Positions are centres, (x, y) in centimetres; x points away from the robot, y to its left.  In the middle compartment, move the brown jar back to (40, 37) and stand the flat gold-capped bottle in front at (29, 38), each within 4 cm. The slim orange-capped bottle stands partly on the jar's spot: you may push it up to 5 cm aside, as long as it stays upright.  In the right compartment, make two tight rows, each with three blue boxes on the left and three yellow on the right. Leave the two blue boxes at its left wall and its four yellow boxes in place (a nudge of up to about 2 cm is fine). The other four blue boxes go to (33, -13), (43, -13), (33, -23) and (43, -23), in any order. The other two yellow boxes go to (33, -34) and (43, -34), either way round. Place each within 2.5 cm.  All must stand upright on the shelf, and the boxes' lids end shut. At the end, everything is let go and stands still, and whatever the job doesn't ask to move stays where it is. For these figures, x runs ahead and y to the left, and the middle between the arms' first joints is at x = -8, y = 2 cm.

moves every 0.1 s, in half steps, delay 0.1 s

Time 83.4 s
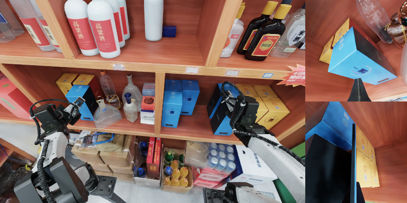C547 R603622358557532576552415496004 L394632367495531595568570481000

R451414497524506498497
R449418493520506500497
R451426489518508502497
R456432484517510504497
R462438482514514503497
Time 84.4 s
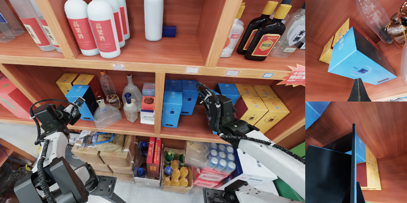C547 R577617357548531582554416500004 L394632367495531595568570481000

R511420493518518500497
R510418495518518500497
R512414495520518500497
R514412497522520500497
R516408494522520500497
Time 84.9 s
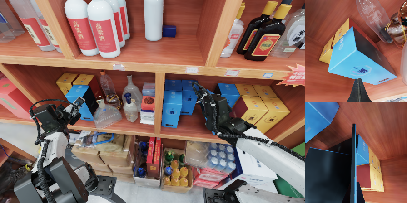C547 R572617357545533583556417503004 L394632367495531595568570481000

R516406496524520502497
R518404496524520502497
R524404496526522499497
R528402497526522499497
R530402497526522497497
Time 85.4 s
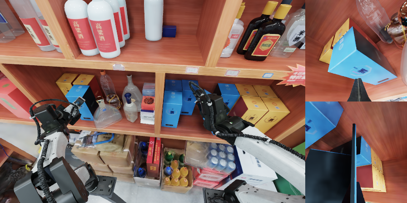C547 R570617357544535583557418504004 L394632367495531595568570481000

R530402497526522497497
R532402497526520497497
R532402497526520497497
R530402497526520497497
R530402497526520497497
R532404497526520497497
R532402497526520497497
R530402497526520497497
R530404497526520497497
R530404497526520497497
R532402497526520497497
R530404497526520497497
R530402497526520497497
R530402497526520497497
R530402497526520497497
R532402497526520497497
R530402497526520497497
R530406497526520497497
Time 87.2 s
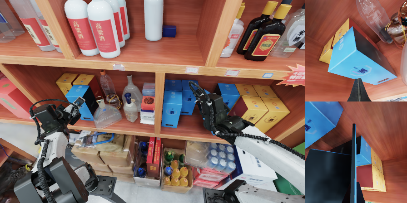C547 R570617357545535582557418504004 L394632367495531595568570481000

R530406497528520497497
R528406499528520497497
R528406499528520497497
R528406499528520499497
R528406499528520499497
R528406499528520499497
R528406499528520499497
R528406499528520499497
R526408499528518499497
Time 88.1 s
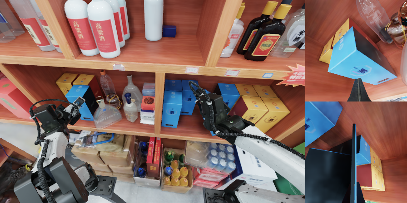C547 R571617357546535582557418504004 L394632367495531595568570481000

R524414500528518499497
R522428500524516502497
R524440498522516502497
R522444498522516502497
R522442498522516502497
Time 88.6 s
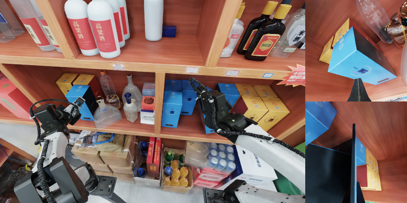C547 R571613357547533582556417502004 L394632367495531595568570481000

R520444498522516502497
R520444498522514502497
R518446498522514504497
R518446498522514504497
R518446498522514504497
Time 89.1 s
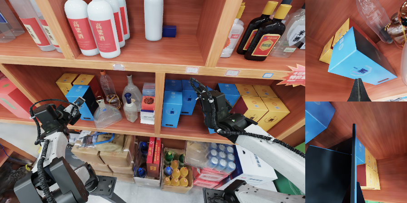C547 R572612357548532582555416501004 L394632367495531595568570481000

R518446498522514504497
R518446498522514504497
R505436491524498502497
R494428482524482500497
R481420472528464497497
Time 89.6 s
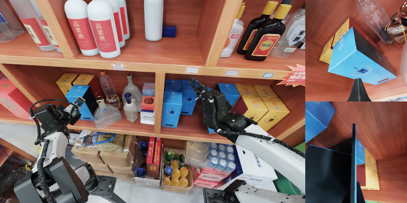C547 R571611357547531583552415502004 L394632367495531595568570481000

R468418465532450499497
R457426466532440495497
R445434475529434493497
R438436482531428493497
R436428484536424495497
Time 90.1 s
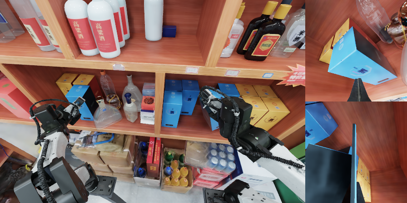C547 R568603349523523595545411511004 L394632367495531595568570481000

R438418482540422496497
R436404480546420496497
R433402476548418495497
R431402475548416493497
R429412471545414492497
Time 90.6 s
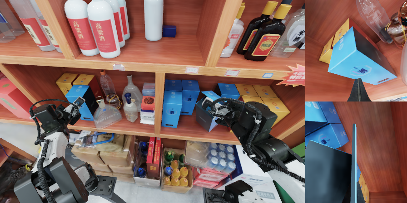C547 R566602347495523597535409523004 L394632367495531595568570481000

R422418467543410490497
R416428462541406490497
R412436458539402488497
R408444459535396491497
R408454463531390491497
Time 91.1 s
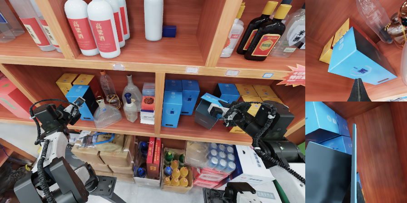C547 R565603346467524591524409533004 L394632367495531595568570481000

R410456467528390495497
R414448464530392499497
R408428465537410504497
R400414464545424508497
R398414466545436510497
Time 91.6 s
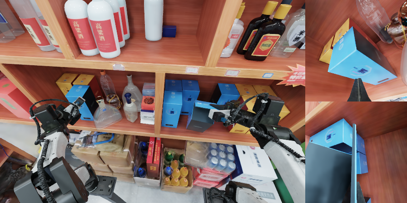C547 R558612348437531571510413548004 L394632367495531595568570481000

R397418474543442512497
R417422474539450512497
R441426474535458513497
R463450475527468511497
R472474481521472510497
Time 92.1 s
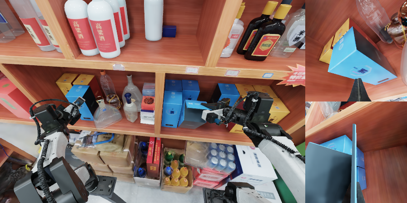C547 R549610348429528565506411545004 L394632367495531595568570481000

R474496482515476511497
R476516484509478509497
R478520498507478509497
R479512514507478511497
R478502524509476511497
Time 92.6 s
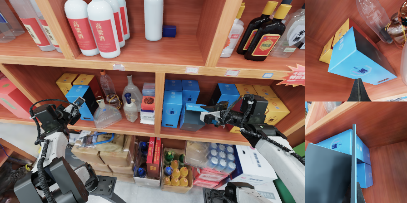C547 R551617352433532567506413548004 L394632367495531595568570481000

R478508524505476512497
R478516522497476512497
R480526520489476513497
R479536516487474515497
R479544514485474515497
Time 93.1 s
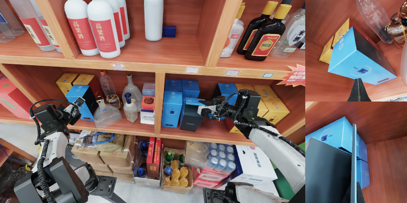C547 R552619362434531569506411545004 L394632367495531595568570481000

R479552508485472515497
R476556504481472516497
R474564501479470516497
R472568499476470518497
R468562483476468518497
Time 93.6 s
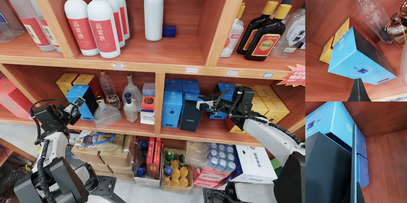C547 R555623373435530570505410543004 L394632367495531595568570481000

R466554465476468518497
R463554455472470519497
R465554455472470519497
R466554457472472519497
R468554457472472519497
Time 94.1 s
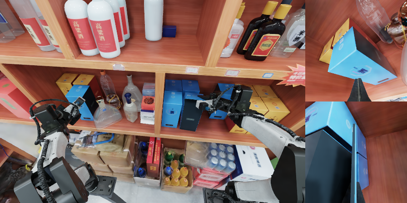C547 R555623374434529569504409542004 L394632367495531595568570481000

R468554457472472519497
R468554457472472519497
R468554457470474519497
R468554459470474519497
R468554459470474519497
R468554459470474519497
R468554459470474519497
R468554459470474519497
R468552459472474519497
R468550459472476519497
R468550459471476517497
R468550459471478517497
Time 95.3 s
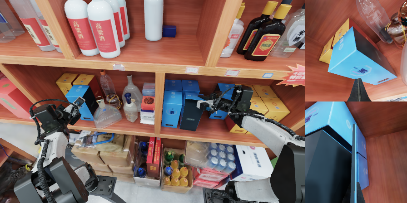C547 R555623374433528569504409541004 L394632367495531595568570481000

R475508472493480511497
R483464486515484505497
R477446486525474510497
R471428487535464513497
R463432490536460521497
R454434486533458525497
R444432483533464527497
R433430476531470527497
R441430468528472523497
